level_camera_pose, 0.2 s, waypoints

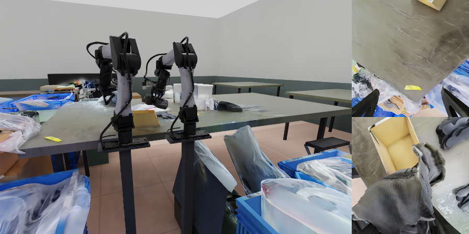R -133 192 1161, -37 93 -4, 17 11 98, 55. L -395 149 995, -29 92 27, 63 40 -67, 92. Camera 344, 0 25 97, 100 0 0
R467548540463593496517511598055 L401537499471592527563540433092

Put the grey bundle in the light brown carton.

R457546539458590490499510599016
